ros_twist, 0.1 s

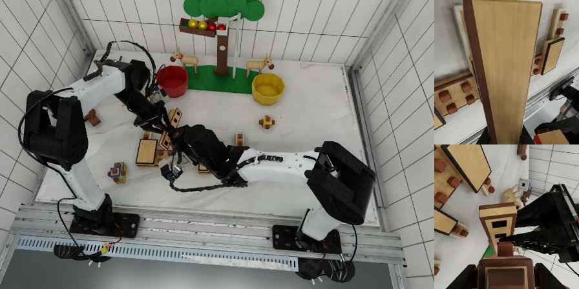R 240 100 161, 59 66 -47, 17 46 87, 53. L 282 146 130, -19 -57 -80, 3 -81 58, 22. Camera -147 -41 847, 48 3 -88, 7 -100 1

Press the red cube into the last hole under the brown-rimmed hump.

right_twist: {linear: {x: 0.000, y: 0.000, z: 0.000}, angular: {x: 0.00, y: 0.00, z: 0.00}}
right_gripper: {position: 0.012}
left_twist: {linear: {x: 0.017, y: -0.013, z: 0.006}, angular: {x: 0.01, y: -0.05, z: -0.03}}
left_gripper: {position: 0.000}
